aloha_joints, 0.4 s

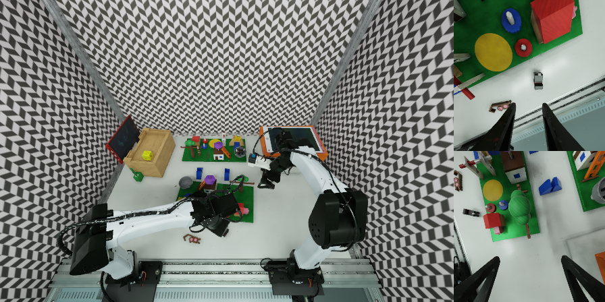R joints 5 99 84 -69 -25 -65, 330 -202 156, 7 43 -90, 95 -30 -7, 91. L joints -67 100 76 -57 -3 -35, 146 -13 100, 10 -11 -99, -52 -85 4, 39. Camera -47 -54 795, 64 1 -77, 0 -100 -1
[-1.164, 1.738, 1.318, -0.993, -0.061, -0.613, 0.42, 0.082, 1.726, 1.473, -1.196, -0.435, -1.142, 0.99]

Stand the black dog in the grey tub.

[-1.210, 1.818, 1.333, -0.958, -0.094, -0.652, 0.41, 0.084, 1.730, 1.475, -1.212, -0.434, -1.141, 0.99]
